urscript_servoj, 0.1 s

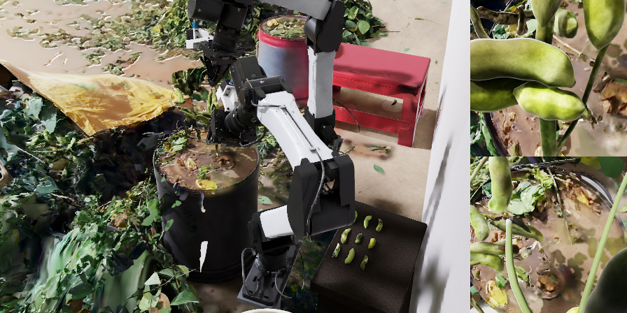R joints 39 95 116 -94 0 61, 250 -26 496, 23 20 -95, -35 -90 -27, 5. L joints -48 47 55 -61 -18 13, 184 107 421, 62 -21 -76, -68 -62 -38, 36. Camera -196 923 1048, 30 -74 -60, -93 -38 0
servoj([0.6874, 1.6602, 2.0281, -1.6331, -0.0057, 1.0694]) # right
rq_move(241) # right
servoj([-0.8315, 0.8153, 0.9653, -1.0729, -0.3169, 0.2255]) # left
rq_move(158) # left

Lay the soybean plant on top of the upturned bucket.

rq_move(251) # right
servoj([-0.8280, 0.8101, 0.9508, -1.0412, -0.3097, 0.2376]) # left
rq_move(159) # left
